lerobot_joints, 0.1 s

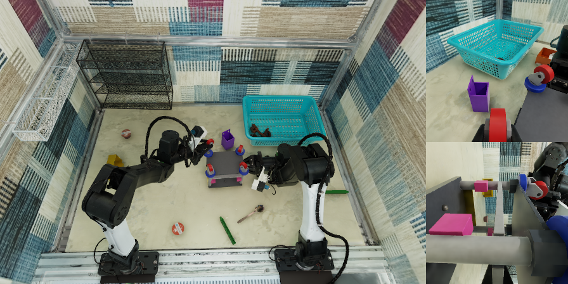R joints 6 129 47 80 -86 -93, 343 -97 82, -3 100 0, 1 0 100, 6. L joints -25 100 49 32 33 10, 392 26 161, 49 -82 -28, -86 -52 1, 19. Camera -168 33 982, 57 -3 -82, -2 -100 1
{"right_j1.pos": 6.4, "right_j2.pos": 129.2, "right_j3.pos": 46.6, "right_j4.pos": 79.7, "right_j5.pos": -85.7, "right_j6.pos": -93.3, "right_grip.pos": 6, "left_j1.pos": -24.5, "left_j2.pos": 99.5, "left_j3.pos": 49.5, "left_j4.pos": 31.6, "left_j5.pos": 33.3, "left_j6.pos": 10.3, "left_grip.pos": 21}

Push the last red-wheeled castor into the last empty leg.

{"right_j1.pos": 6.4, "right_j2.pos": 129.0, "right_j3.pos": 45.9, "right_j4.pos": 79.9, "right_j5.pos": -84.9, "right_j6.pos": -93.2, "right_grip.pos": 0, "left_j1.pos": -24.5, "left_j2.pos": 100.1, "left_j3.pos": 49.0, "left_j4.pos": 30.3, "left_j5.pos": 33.2, "left_j6.pos": 10.6, "left_grip.pos": 0}
